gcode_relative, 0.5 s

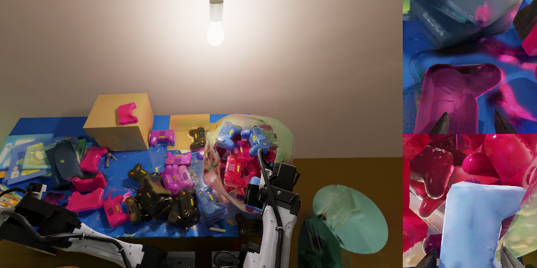R 203 -178 109, 47 9 -88, -18 -96 -19, 63. L 201 585 23, 65 -8 -75, -9 -100 4, 46. Camera -105 -8 817, 64 2 -77, 0 -100 -3

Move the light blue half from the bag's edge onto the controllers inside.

T1 G91 G1 X23.1 Y0.7 Z88.9 A-1.5 B1.0 C1.9 S50.4
T2 G91 G1 X0.0 Y0.0 Z0.0 A0.0 B0.0 C0.0 S45.8
